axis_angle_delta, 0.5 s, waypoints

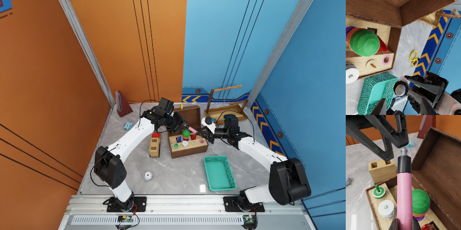R 325 -82 196, 29 89 -34, 95 -32 -3, 16. L 337 1 244, 25 -70 -66, 35 -57 74, 39. Camera -127 59 879, 65 1 -76, 0 -100 -1

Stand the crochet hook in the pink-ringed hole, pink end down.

right position: 0.0 0.0 0.0; gripper: 0.0
left position: 1.1 -1.4 -1.9; rotation: -0.74 0.51 0.45 1.5; gripper: 3.9
